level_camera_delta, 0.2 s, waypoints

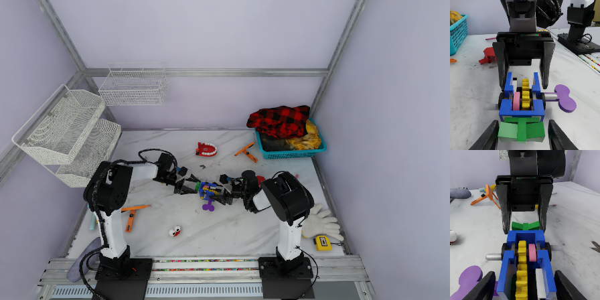R -48 804 401, -95 24 19, 19 1 98, 61. L -125 797 416, 95 27 -19, -19 -1 -98, 50. Camera 883, 0 79 62, 100 -1 0

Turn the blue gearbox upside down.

R500499501502500500499 L500500500501501500501
